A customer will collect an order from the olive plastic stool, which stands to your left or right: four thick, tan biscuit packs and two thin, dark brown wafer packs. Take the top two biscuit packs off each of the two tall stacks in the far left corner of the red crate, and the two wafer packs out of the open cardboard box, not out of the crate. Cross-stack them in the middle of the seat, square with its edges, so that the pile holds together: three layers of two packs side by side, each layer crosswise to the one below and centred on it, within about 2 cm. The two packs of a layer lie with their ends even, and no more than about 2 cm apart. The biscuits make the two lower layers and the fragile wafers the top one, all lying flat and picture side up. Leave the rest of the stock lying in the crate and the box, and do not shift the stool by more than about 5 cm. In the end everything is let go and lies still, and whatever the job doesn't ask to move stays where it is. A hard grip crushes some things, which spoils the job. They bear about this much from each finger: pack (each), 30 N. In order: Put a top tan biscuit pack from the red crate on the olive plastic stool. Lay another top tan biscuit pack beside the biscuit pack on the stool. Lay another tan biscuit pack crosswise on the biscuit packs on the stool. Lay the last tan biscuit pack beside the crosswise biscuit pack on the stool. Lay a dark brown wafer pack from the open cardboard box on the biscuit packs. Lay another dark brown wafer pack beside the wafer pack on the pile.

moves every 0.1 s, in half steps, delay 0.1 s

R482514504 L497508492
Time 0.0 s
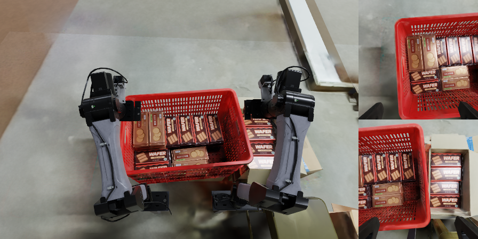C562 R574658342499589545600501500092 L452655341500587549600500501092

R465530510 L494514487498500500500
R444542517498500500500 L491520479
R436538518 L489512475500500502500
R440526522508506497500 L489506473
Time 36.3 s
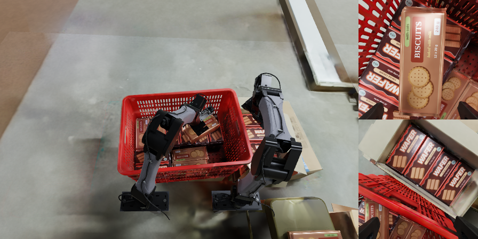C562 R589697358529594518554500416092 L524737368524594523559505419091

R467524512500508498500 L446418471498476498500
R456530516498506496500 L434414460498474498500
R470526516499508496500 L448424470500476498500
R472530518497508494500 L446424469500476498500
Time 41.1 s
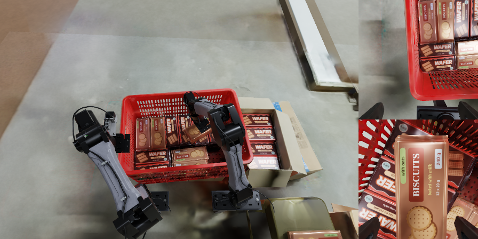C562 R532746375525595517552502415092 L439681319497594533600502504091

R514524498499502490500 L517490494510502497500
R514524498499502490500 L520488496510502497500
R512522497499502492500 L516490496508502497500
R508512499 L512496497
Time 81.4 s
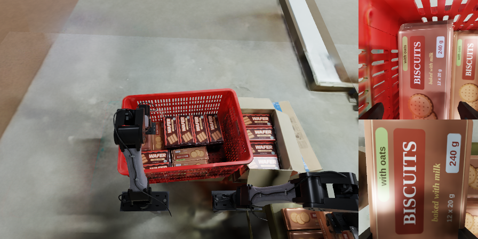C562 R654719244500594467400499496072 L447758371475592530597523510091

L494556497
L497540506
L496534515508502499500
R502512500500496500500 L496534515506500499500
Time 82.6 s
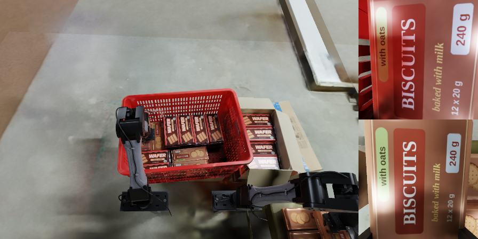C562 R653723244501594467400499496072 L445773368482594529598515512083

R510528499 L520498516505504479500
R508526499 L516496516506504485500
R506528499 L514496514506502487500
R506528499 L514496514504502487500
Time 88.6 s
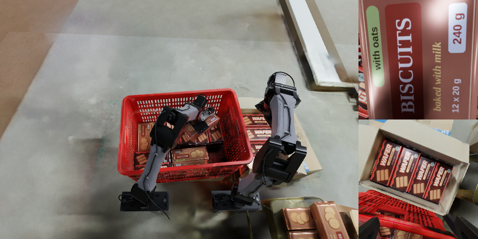C562 R602691351536593508536495407092 L530752373525596515556498417077

R479512529509478507500 L519508510507508495500
R479510527509478507500 L517508510507508495500
R481506527509480505500 L515510506506506497500
R481506527511480505500 L512514502504506498500
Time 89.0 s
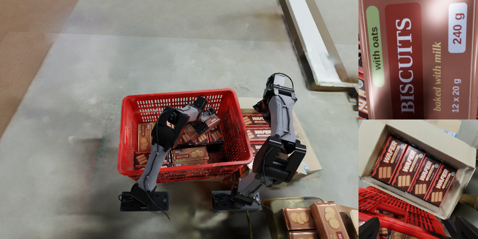C562 R601694353534593511544494410092 L531754374527595516555499416077

R481506527511480505500 L510518501504506498500
R481500523511484507500 L510512501504506498500
R483492522511488507500 L510506501
R484486520511492505500 L508502497
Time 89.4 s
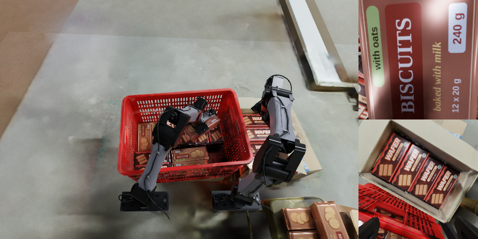C562 R601696354533593512549494413092 L531756375527595517555499416077

R484486518511494505500 L508502497
R484486516511494505500 L507502495
R486488516511494505500 L507502495
R488488514511496505500 L505502495
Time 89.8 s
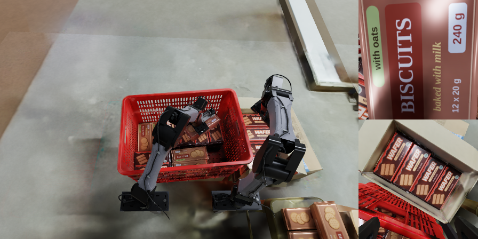C562 R600696355532594514550496414092 L532756375528594518554500416077

R491488509508498503500 L503504494
R495488505506498501500 L501504494
R496488501 L497504494
R500488500 L498504496
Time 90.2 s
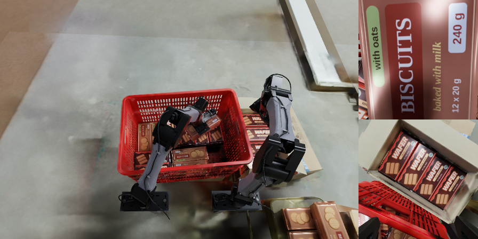C562 R599696356530594516552498414092 L532756375529594517553500415077

R502490498 L498502498
R502494498
hold
hold
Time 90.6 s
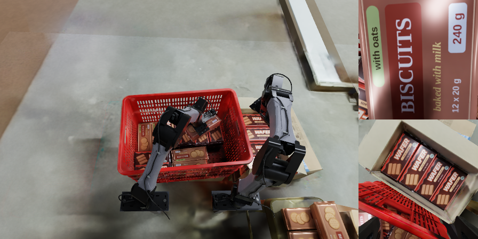C562 R599695356531593518552500414092 L532756374529594517552500415077

hold
L494506501509502505500
L490510501517506508500
L490526499515506508500
L491530505513504508500
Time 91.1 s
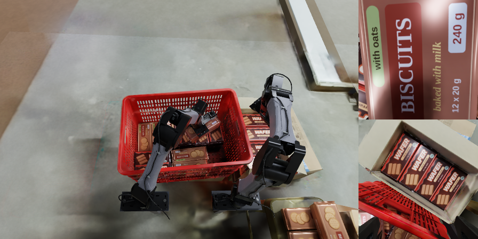C562 R599695356531593518552500414092 L531760371527595517550501413077

L497520521513500504500
L495520521511498505500
L492516515509498505500
L492512513507498505500
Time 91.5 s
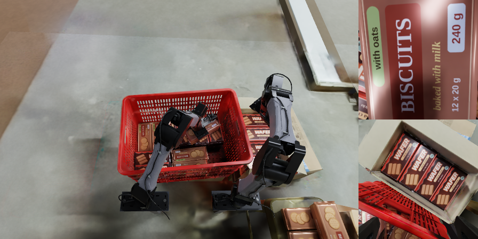C562 R599695356531593518552500414092 L532763372528594519549503413077

L490510513507498505500
L490508513507498507500
L489506511507498507500
L487506512507498507500
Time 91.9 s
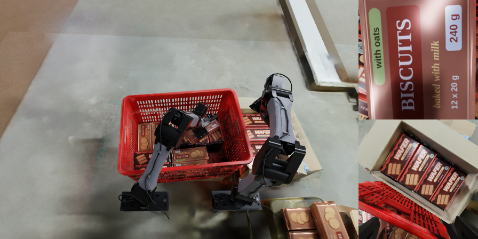C562 R599695356531593518552500414092 L532763372528594519549503413077

L487506512507496507515
L489506509505498505515
L491506505503498506510
L489508495
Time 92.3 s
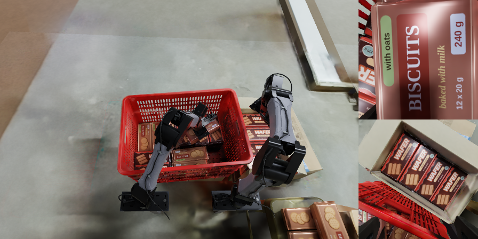C562 R599695356531593518552500414092 L532763374528593523549507413091

L489510493
L491508493
L491492493
L491474493
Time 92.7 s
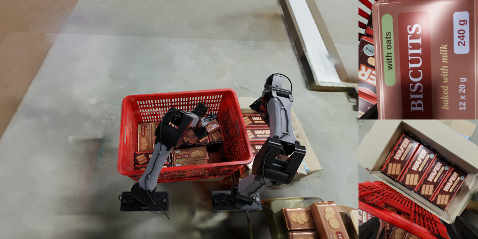C562 R599695356531593518552500414092 L532763374527593523549507413091

L493458495
L493444495
L498418498
L504392503
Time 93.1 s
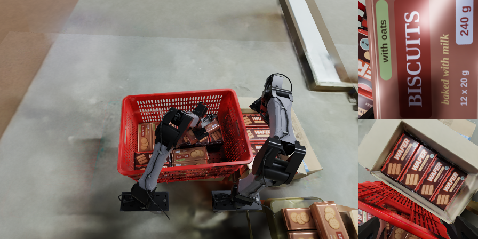C562 R599695356531593518552500414092 L530763372524595520549506413091

R490504503 L498368502503496494500
R479506507 L490360497503490494500
R473508507 L481368490503488494500
R465512508498502502500 L466384474499484494500
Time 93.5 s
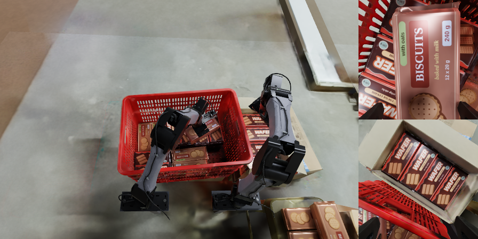C562 R596695357530593519554500416092 L530748373525594524550509414091

R461518507498506502500 L451398462496478497500
R459522507498508500500 L440402459494474497500
R468522504496508501500 L452418474496478497500
R467526506496508501500 L452418474497478494500
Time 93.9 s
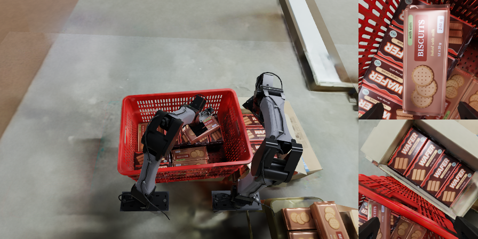C562 R589696359529594520555501416092 L523737368523594525556508418091

R461530509496508501500 L450420468497476494500
R449538512494508501500 L438414457497474494500
R461538509494508501500 L452420470499478494500
R463544511494510499500 L452420470499478494500
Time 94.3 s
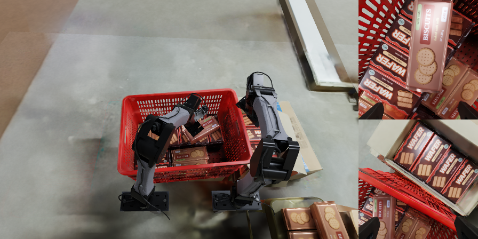C562 R582697360528594521555502417092 L516728364521594526563507423091

R461546511494510499500 L447424464497476494500
R450548516494508499500 L434422454495474495500
R462542515496508499500 L447432462497478494500
R464542515496510499500 L447430462497478494500
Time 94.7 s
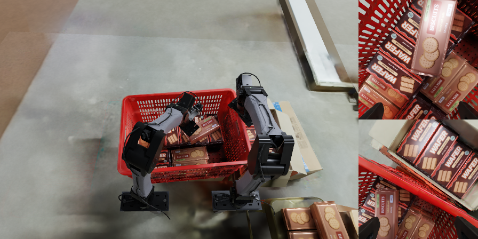C562 R574701362527594519556501417092 L509720360520594529570507429091

R462542517498510498500 L444434455497476494500
R450548518498510498500 L433428446495472495500
R462542517498508498500 L446438456498478496500
R464542517498510498500 L446438456497478494500
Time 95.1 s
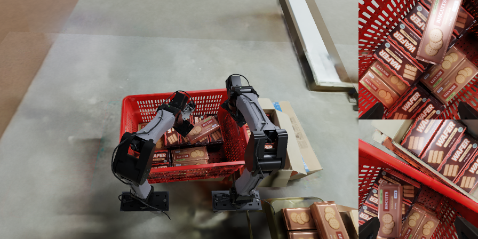C562 R567705364527595518555500417092 L501712356518593531576507435091

R464542519498510496500 L441442451495476495500
R454548522498508496500 L430436442495472495500
R462538521499508496500 L445444450497478494500
R463536523502508498500 L447446448497478494500
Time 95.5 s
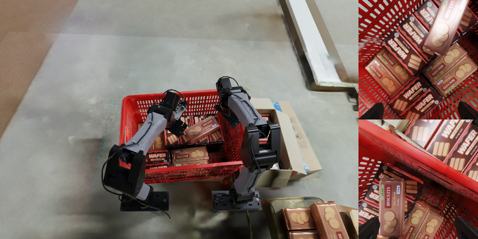C562 R560711365527595516555499417092 L493704352516593533582506443091

R463534527504510498500 L443450445494476497500
R453540530502508498500 L430444438493474495500
R463536527502508498500 L447450448495478495500
R463538525502508498500 L449448446497478494500
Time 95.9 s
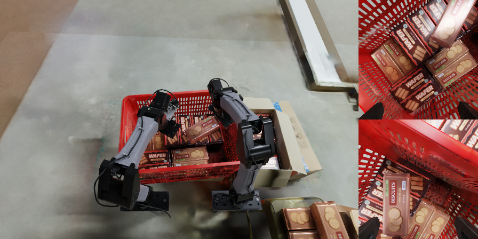C562 R553715367527595516555499416092 L483698347512593533587506452091

R463540525504508498500 L448448442497478494500
R453546528502508498500 L434438440497474494500
R463540525502508498500 L451444450499480494500
R465542525502508498500 L453442449501480492500
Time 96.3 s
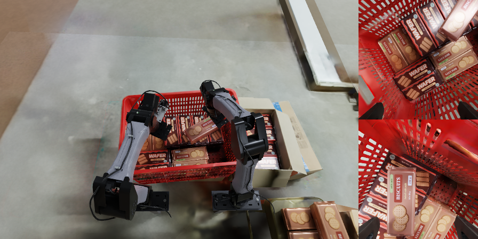C562 R547720369527595516554499416092 L474693341509594533592505461091

R467546522502508498500 L453440447501480492500
R459556525502506498500 L438432441503476492500
R466548520501506496500 L459440451505484493500
R468552518501506496500 L463444446503488492500
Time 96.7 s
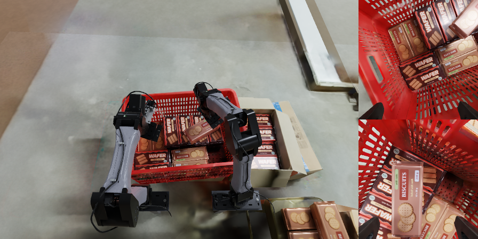C562 R541726371527595516554499416092 L464687336504594534597506475091

R470554520501508496500 L460448443503488490500
R467562522502508498500 L448440438503482490500
R474554517502506498500 L471446447505488491500
R480558515501506496500 L475450447505490489500
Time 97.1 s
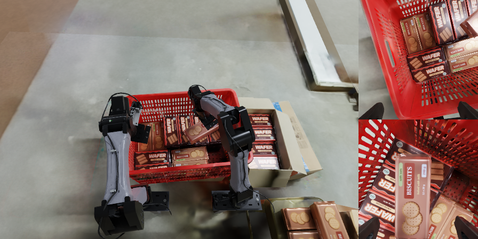C562 R537733372527595516554499416092 L453682331499594534599506486091

R484558516502506498500 L473458445505490489500
R484564514501506496500 L465460444507486489500
R485562512499506496500 L478460450509490491500
R487546510501506496500 L499464464509498491500
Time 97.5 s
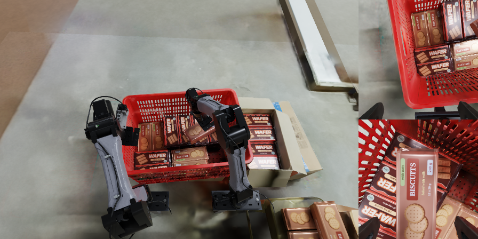C562 R534739373527595516553499415092 L444679325497594533600505496091

R493540509502506498500 L506474471509500491500
R497538508502506498500 L509484475509500491500
R499542506499504496500 L507488475509498491500
R500546500497504494500 L509492477509498491500
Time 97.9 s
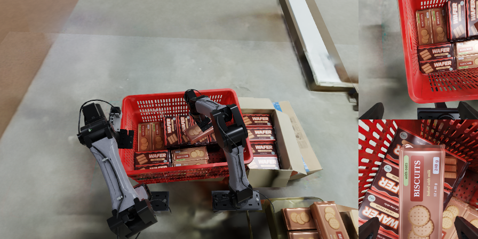C562 R533741375526595518553502415092 L441679322496594533600504499091

R502544498497504494500 L513496476509498491500
R502542498497504494500 L515500478509498491500
R501540496497504494500 L516498480509498491500
R503544494495504495500 L512498482509498491500
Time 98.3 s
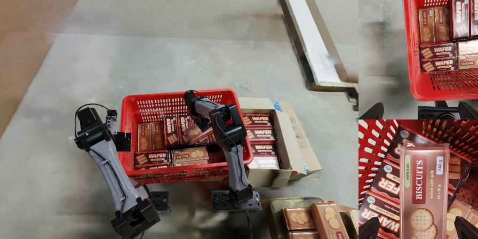C562 R533744376526595518553502415092 L439680319496594533600504502091

R505540491495504495500 L515494488509500491500
R505536491495504495500 L519492492509502493500
R505534489495504495500 L522488495511502493500
R507532489495504495500 L522488495511502493500
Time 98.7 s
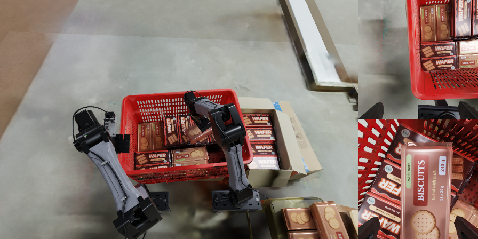C562 R532745376526595519553503415092 L438681318496595532600503504091

R506532487495504495500 L524488495511502493500
R506534487493504493500 L524488495511502493500
R506530487493504495500 L520488496509502495500
R505520489495502495500 L514494496503502496500
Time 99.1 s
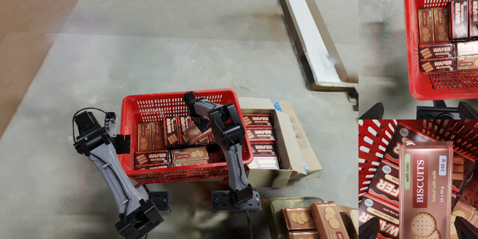C562 R533749375527595517552500415092 L440679318497593537600502503091

R501502496 L508500497
R500496500 L506502497
R500496500
R502496500
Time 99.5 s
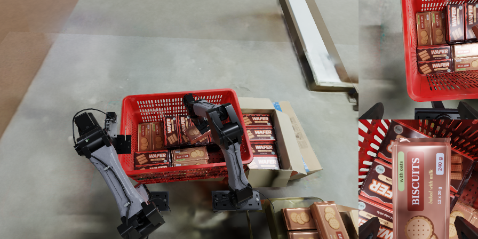C562 R533749375529594516552499414092 L441679318499593537600500503091

hold
hold
hold
hold
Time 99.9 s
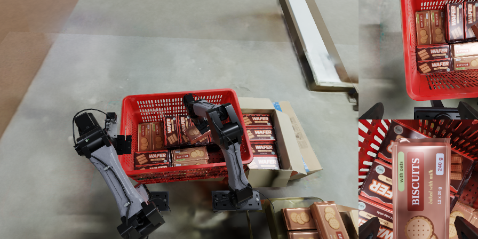C562 R533749375529594516552499414092 L441679318499593537600500503091

hold
hold
hold
hold
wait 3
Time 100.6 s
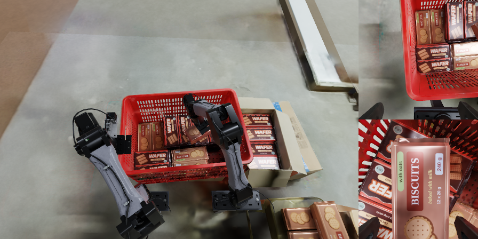C562 R533749374529594516552499414092 L441680318499593536600500503091

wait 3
R496508499
R495518493502496502500
R495530495
R495542495
R494548501
R494558501
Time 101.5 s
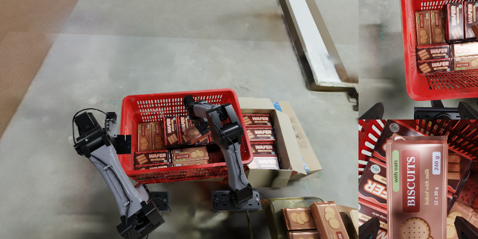C562 R533751374529594517552500414092 L441679318499593537600500503091

R496564497
R495564495
R496554497
R496548497
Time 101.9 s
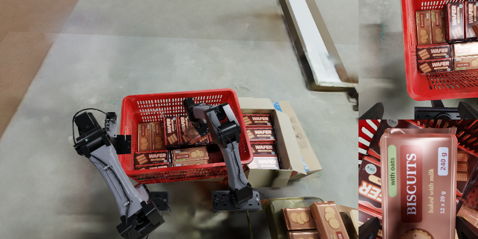C562 R534757374529594516552499414092 L441679318499593537600500503091

R496538497
R495532495
R497528492498496500495
R497528492498496500495
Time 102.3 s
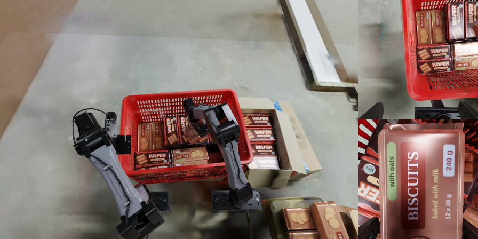C562 R533759374528594517551500414091 L441679318499593537600500503091

R497528492498496500492
R497528492498496500492
R497524492498496500492
R496514497500498502492
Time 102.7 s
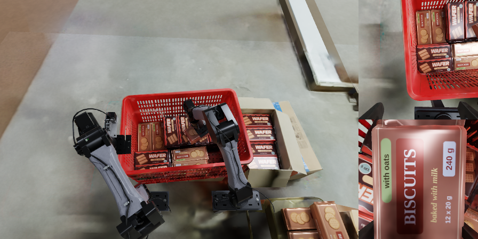C562 R534762373529594516552499415079 L441679318499593537600500503091

R496504501500498502492
R496500501500500502492
R496500501500500502495
R496500501500500502495
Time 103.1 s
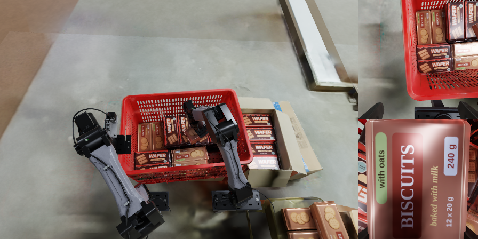C562 R533762373529594517553499415077 L441679318499593537600500503091

R496486501500500502506
R496472501
R496452501
R496432501
R487394510502500500500
R476358521
R475364529
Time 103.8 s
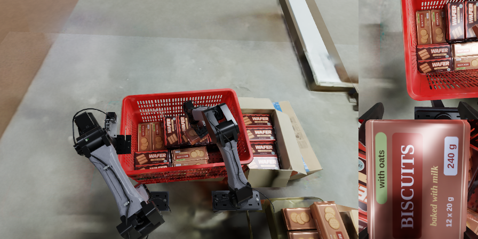C562 R533759371530595513554495416077 L441679318499593537600500503091

R476338537512504500500
R485324526510506497500
R498352512505508495500
R510336501509512493500
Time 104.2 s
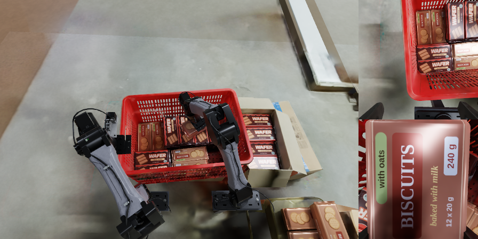C562 R527744378528594516555498417077 L441679318499593537600500503091

R526324483509516491500
R530346482507514491500
R545336472511518491500
R561334456513522490500
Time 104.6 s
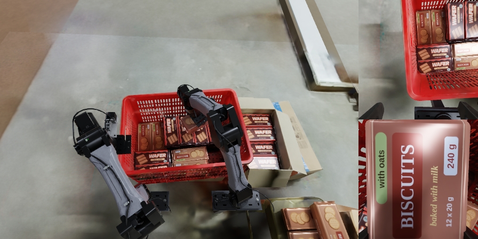C562 R528730375530594515552497415077 L441679318499593537600500503091

R557360458511520491500
R575366440511524489500
R589376424507528489500
R582402431505526489500
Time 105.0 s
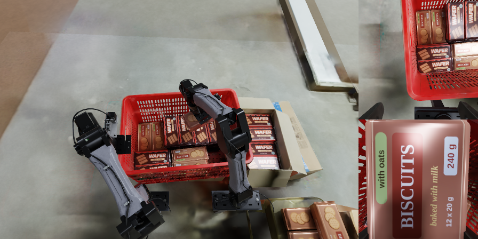C562 R533716369532594515547499412077 L441679318499593537600500503091

R583406437507526489500
R579412440509526489500
R584416429507526489500
R573422440507522491500
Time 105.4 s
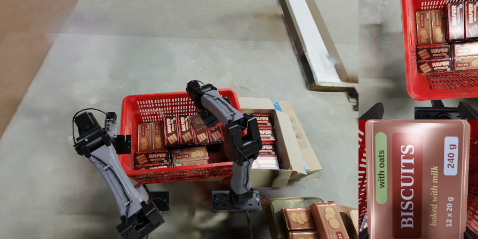C562 R541709360534593512539497408077 L441679318499593537600500503091

R575422440507522491500
R578426434507524491500
R587428420505526489500
R574434434505524489500
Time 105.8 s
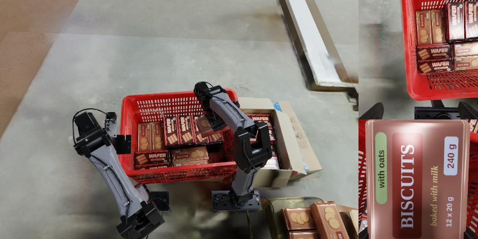C562 R549704353535593509531498405077 L441679318499593537600500503091

R574436432507524489500
R576440428507524489500
R586442415505526489500
R574442430505522491500
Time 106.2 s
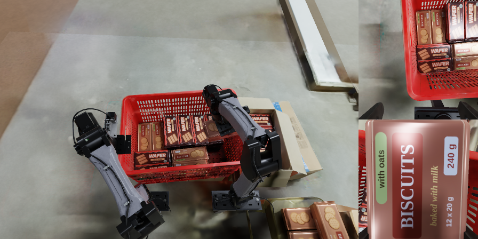C562 R557700345537593507523498403077 L441679318499593537600500503091

R572446430505524489500
R573452424503524490500
R581454411501526490500
R571454423503522490500
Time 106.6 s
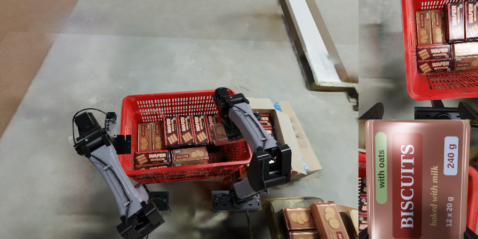C562 R565697337537593504513499401077 L441679318499593537600500503091

R569454423503522490500
R568458419501522490500
R579462407499526490500
R564462419499520490500
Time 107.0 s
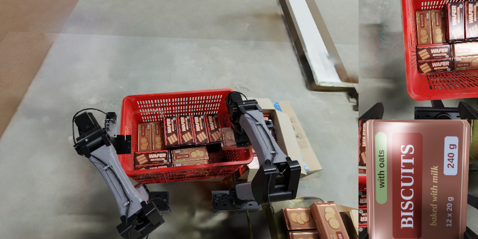C562 R574695329538593501502501400077 L441679318499593537600500503091

R560464418497518490500
R562468416497518490500
R573470404497522490500
R556470418497518490500
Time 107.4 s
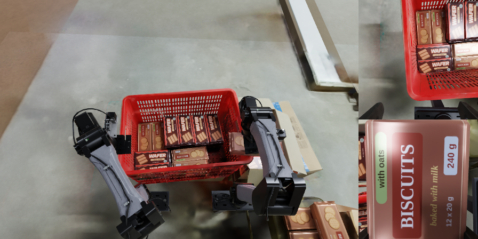C562 R583694320538593497490501400077 L441679318499593537600500503091

R552470419495516493500
R556474416495518493500
R564478403495522493500
R546476420497516492500
